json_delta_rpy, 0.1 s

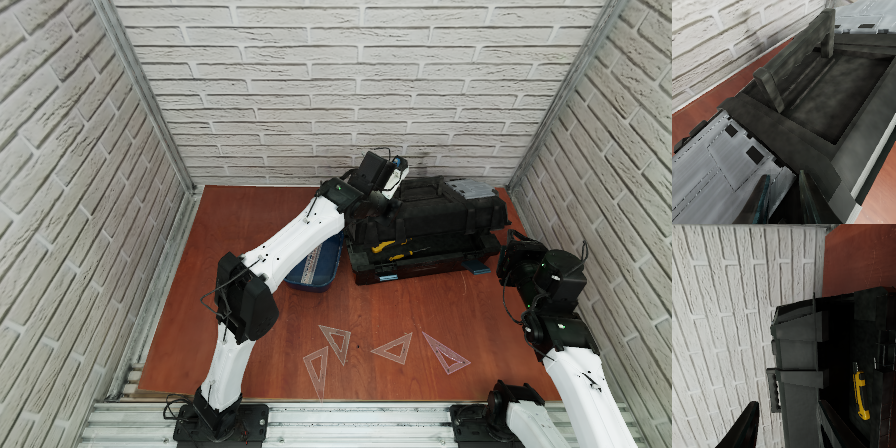R 314 -333 269, 96 -7 -26, -26 4 -97, 40. L 433 -77 257, 55 -47 -68, -65 -76 0, 23. Camera -118 53 878, 62 0 -78, 0 -100 0

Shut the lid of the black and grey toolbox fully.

{"right": {"position": {"x": -0.1, "y": 0.2, "z": 0.4}, "rotation": {"roll": 0.0, "pitch": -0.2, "yaw": 0.1}}, "left": {"position": {"x": -3.7, "y": -1.0, "z": -4.5}, "rotation": {"roll": 0.7, "pitch": 1.0, "yaw": -0.3}, "grip": 0.25}}
